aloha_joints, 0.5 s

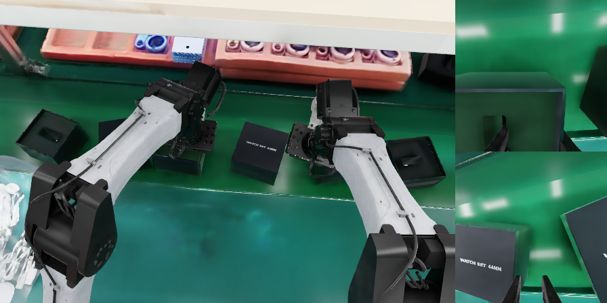R joints 5 111 85 -41 -8 18, 453 -169 90, 37 18 -91, -15 -96 -25, 24. L joints -21 128 110 -59 -4 -16, 458 65 68, 22 -1 -98, -8 -100 -1, 40. Camera 85 -41 769, 45 4 -89, 9 -100 0
[-0.372, 2.242, 1.914, -1.036, -0.072, -0.286, 0.42, 0.085, 1.944, 1.491, -0.723, -0.148, 0.311, 0.25]

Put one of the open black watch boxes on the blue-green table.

[-0.388, 1.910, 1.800, -1.216, -0.083, -0.341, 0.37, 0.085, 1.944, 1.491, -0.723, -0.148, 0.311, 0.24]
